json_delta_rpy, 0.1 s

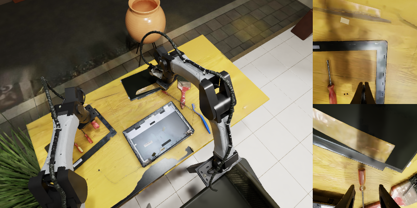R 456 -300 54, 10 1 -99, 32 -95 3, 38. L 501 112 56, 23 -2 -97, 20 -98 6, 5. Camera 117 -23 792, 34 -22 -91, -54 -84 0

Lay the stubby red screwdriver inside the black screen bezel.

{"right": {"position": {"x": -0.1, "y": 0.4, "z": 0.6}, "rotation": {"roll": 0.2, "pitch": -0.2, "yaw": 0.1}, "grip": 0.40}, "left": {"rotation": {"roll": -0.1, "pitch": 0.1, "yaw": 0.1}, "grip": 0.00}}
